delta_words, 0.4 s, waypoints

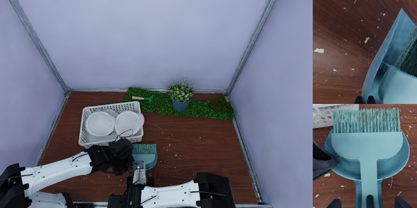R -62 789 233, 0 65 76, 100 0 0, 62. L -116 807 291, 36 90 23, 75 -43 51, 7. Camera 907, 0 77 63, 100 0 0

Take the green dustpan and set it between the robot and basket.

R right 52 up 32 away 1 tipright 1 open 1 L left 18 down 4 near 1 tipaway 0 close 7
